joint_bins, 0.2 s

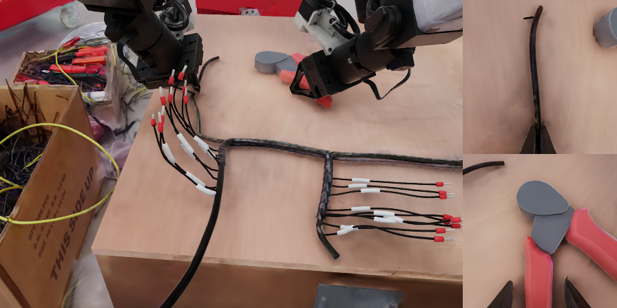R joints 14 135 89 -2 -18 -17, 550 -81 16, 55 46 -70, 62 -78 -2, 47. L joints -12 134 96 -23 16 -9, 530 109 17, 42 -37 -83, -20 -93 31, 4. Camera -38 25 379, 74 3 -67, 4 -100 0

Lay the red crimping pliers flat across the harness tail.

128 130 131 128 128 128 134 128 128 128 128 128 128 0
